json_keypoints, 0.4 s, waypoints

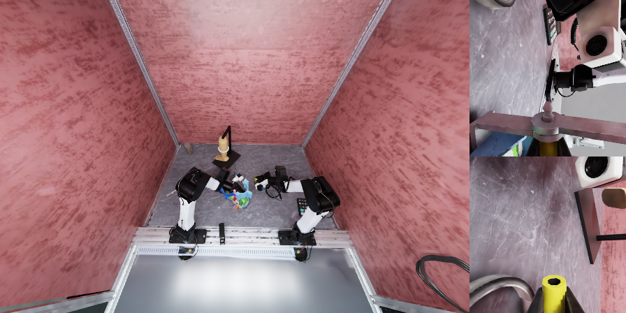R 351 -112 59, 41 76 -50, 53 25 81, 17. L 233 -13 70, -33 -92 -19, -14 -15 98, 14. Camera -130 52 873, 64 0 -77, 1 -100 1
{"right": {"points": [302.2, -203.8, 119.1, 341.7, -116.7, 44.4, 361.1, -107.6, 74.2]}, "left": {"points": [273.0, 98.2, 92.5, 230.7, -15.2, 86.9, 235.4, -10.2, 53.7]}}

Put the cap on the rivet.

{"right": {"points": [260.8, -190.9, 126.6, 302.5, -90.5, 74.8, 306.9, -84.7, 93.4]}, "left": {"points": [272.9, 98.3, 92.7, 231.5, -14.1, 80.3, 234.3, -11.2, 60.7]}}
